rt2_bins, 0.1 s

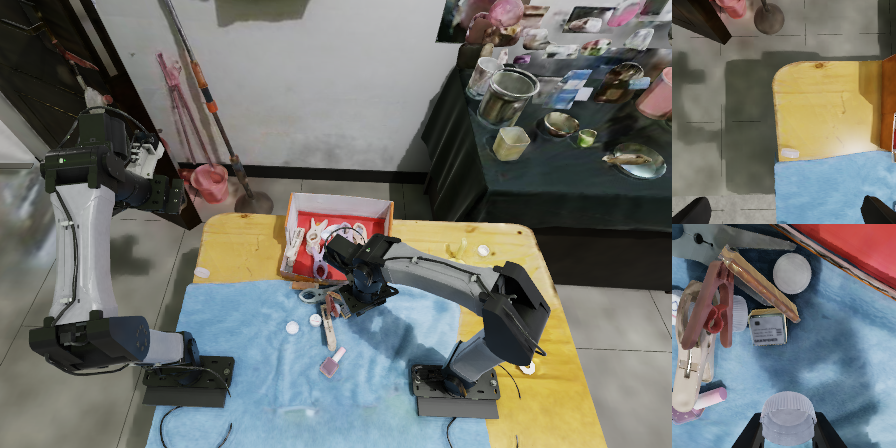R 147 -86 96, 0 1 -100, 50 -87 -1, 30. L 275 351 312, 46 -2 -89, -2 -100 1, 92. Camera -174 -13 923, 55 0 -83, 3 -100 3

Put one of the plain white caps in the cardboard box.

0 140 126 128 128 127 119 189 128 128 128 128 128 128 0
